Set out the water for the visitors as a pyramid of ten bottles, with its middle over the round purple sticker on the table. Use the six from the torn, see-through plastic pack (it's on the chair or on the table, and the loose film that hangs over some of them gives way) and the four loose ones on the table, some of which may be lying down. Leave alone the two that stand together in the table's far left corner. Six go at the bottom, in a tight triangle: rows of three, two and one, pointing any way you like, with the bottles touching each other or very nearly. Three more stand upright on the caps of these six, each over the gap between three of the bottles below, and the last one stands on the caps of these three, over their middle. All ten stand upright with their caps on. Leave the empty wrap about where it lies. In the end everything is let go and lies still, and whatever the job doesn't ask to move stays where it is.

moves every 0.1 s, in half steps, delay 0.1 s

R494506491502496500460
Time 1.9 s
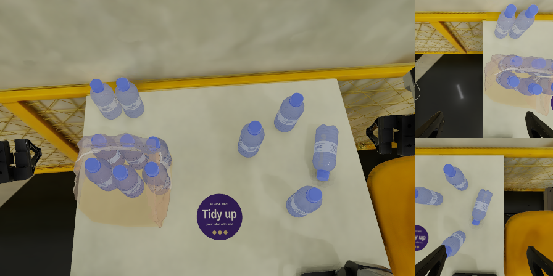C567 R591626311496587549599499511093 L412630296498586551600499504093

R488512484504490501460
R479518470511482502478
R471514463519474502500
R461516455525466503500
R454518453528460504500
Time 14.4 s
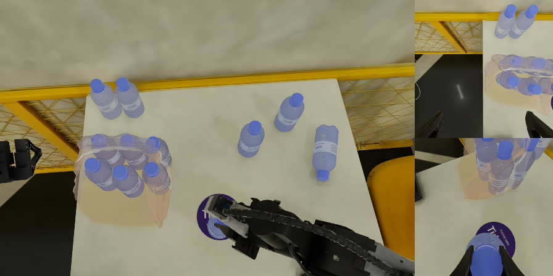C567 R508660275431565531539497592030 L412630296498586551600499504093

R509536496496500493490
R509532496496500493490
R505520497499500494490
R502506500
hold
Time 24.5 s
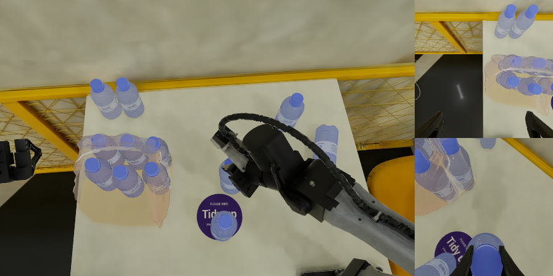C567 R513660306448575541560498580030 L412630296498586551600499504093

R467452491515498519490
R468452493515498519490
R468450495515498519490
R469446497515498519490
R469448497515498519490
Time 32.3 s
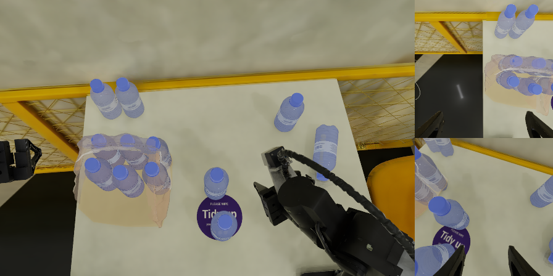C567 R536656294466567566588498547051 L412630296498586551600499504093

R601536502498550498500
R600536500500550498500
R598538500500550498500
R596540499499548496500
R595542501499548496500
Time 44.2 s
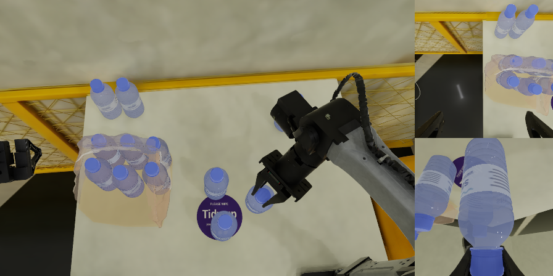C567 R532659282456582464567504426030 L412630296498586551600499504093

R468512493488500509490
R468512495490500508490
R468514493487500507490
R472512492490500508490
R476508493490500508490
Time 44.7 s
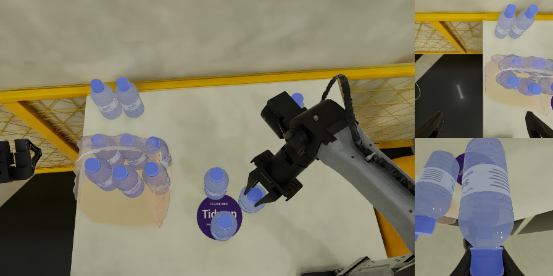C567 R529661282455582463567503426030 L412630296498586551600499504093

R482504492490500508490
R483504489489500507490
R485504489489500507490
R485502489489500507490
R488502490491500506490
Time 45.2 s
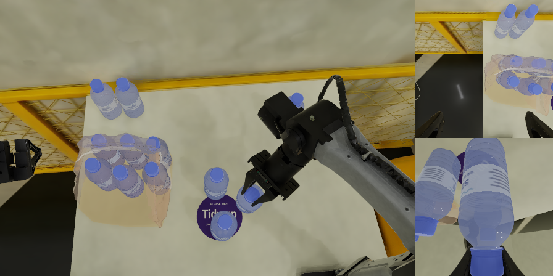C567 R527661282454581463567504425030 L412630296498586551600499504093

R492502492493500504490
R496502493
R499502496
hold
hold
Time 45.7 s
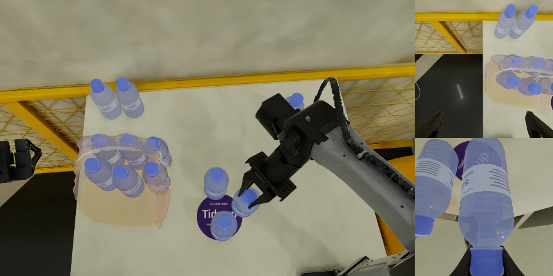C567 R526662281452578460567503425030 L412630296498586551600499504093

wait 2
R496506501
R489510505
R479520507
R474524510
R476520512
R480518511
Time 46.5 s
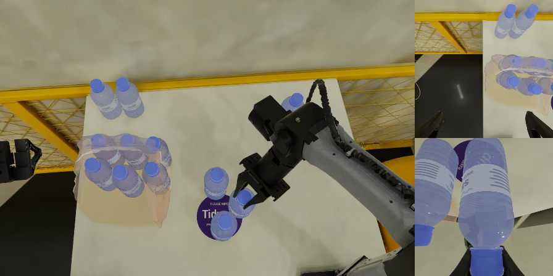C567 R523665282453578459567501426030 L412630296498586551600499504093

R484516510
R487514507
R487516507
R487514507
R487516507
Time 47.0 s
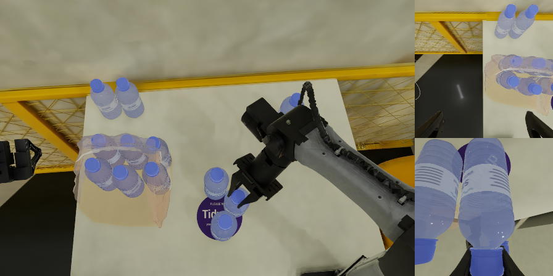C567 R520668283453578459567501425030 L412630296498586551600499504093

R489512507
R493506506
R495504505
R497504505
R497504505
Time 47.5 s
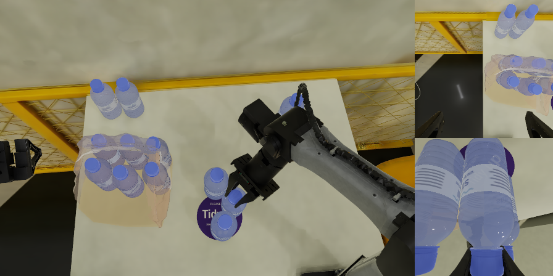C567 R519669283452578459566501425030 L412630296498586551600499504093

R499504504
R499504504
R499504504
R498504502
R500504502
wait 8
R500502502502498500523
R500502502502498500523
R500502502502498500520
R505502497
R505500497
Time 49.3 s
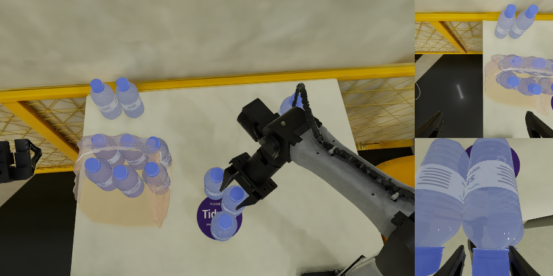C567 R518670284451578460567504426051 L412630296498586551600499504093

R505500497
R508488498
R511476502
R513456503503498493500
R512438510506496492500
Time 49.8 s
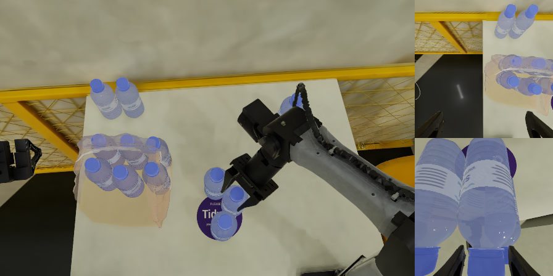C567 R519669283453578459567503426051 L412630296498586551600499504093

R512436506516490482500
R514446499522486470500
R522470499527482463500
R532490507530484458500
R549508526533488458500
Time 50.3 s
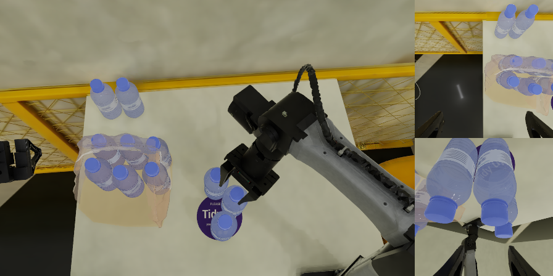C567 R518658285464587467574506433051 L412630296498586551600499504093

R556514539537488457500
R561512552540484460500
R563508562543482464500
R567502569542476468500
R570494572542472470500
